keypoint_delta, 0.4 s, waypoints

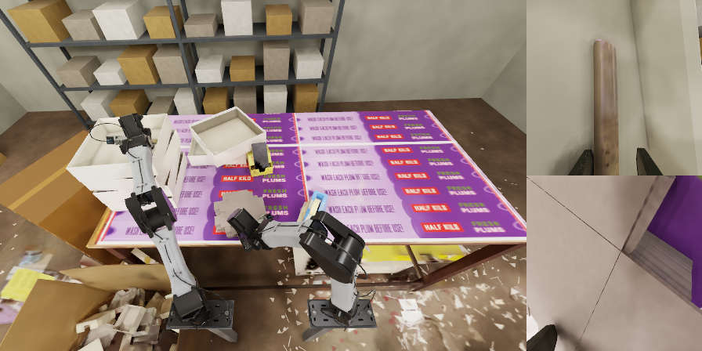R -104 810 406, -35 79 51, 47 61 -64, 92. L -521 597 717, -45 52 73, 6 -80 60, 35. Camera 860, -2 76 65, 100 2 0

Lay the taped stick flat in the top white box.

R472520484490516483502504481 L504484485502499503502505497
